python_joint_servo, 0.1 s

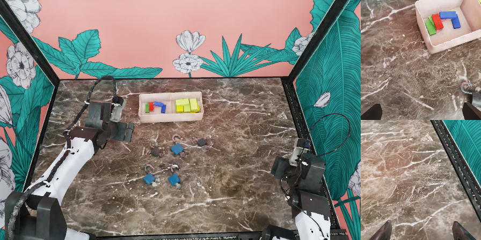R joints -16 46 31 -27 1 0, 257 -384 138, 71 -22 -67, -30 -95 0, 68. L joints -14 92 67 -28 4 5, 413 212 138, 57 -18 -80, -29 -96 0, 90. Camera -10 3 920, 49 -2 -87, -3 -100 0
right.servo_j([-0.273, 0.807, 0.548, -0.475, 0.013, 0.000])
right.gripper.move(0.068)
left.servo_j([-0.249, 1.603, 1.175, -0.495, 0.075, 0.084])
left.gripper.move(0.090)

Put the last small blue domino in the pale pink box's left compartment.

finish()
